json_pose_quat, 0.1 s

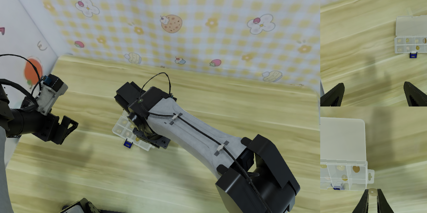R 247 76 63, 1 1 -100, -35 -94 -2, 14. L 250 329 169, 43 -19 -88, -38 -92 1, 92. Camera 61 10 723, 40 9 -91, 11 -99 -5
{"right": {"position": [0.247, 0.076, 0.063], "rotation": [0.008, -0.984, 0.177, -0.006], "gripper": 0.014}, "left": {"position": [0.250, 0.329, 0.169], "rotation": [0.051, 0.952, -0.190, 0.234], "gripper": 0.092}}

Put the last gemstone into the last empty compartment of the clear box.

{"right": {"position": [0.243, 0.105, 0.069], "rotation": [0.016, -0.980, 0.197, -0.006], "gripper": 0.000}}
